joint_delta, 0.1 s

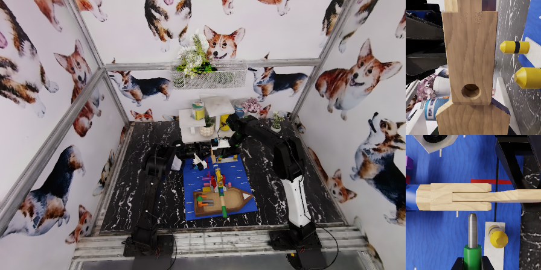R joints 24 128 113 -68 -26 -70, 384 -43 100, -11 44 -89, 99 14 -5, 12. L joints -16 140 68 78 67 83, 430 22 91, 12 -99 3, -3 -3 -100, 43. Camera -145 74 863, 66 -1 -75, -3 -100 -2

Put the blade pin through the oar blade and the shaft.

R500501505506502503488 L500500500500500500457
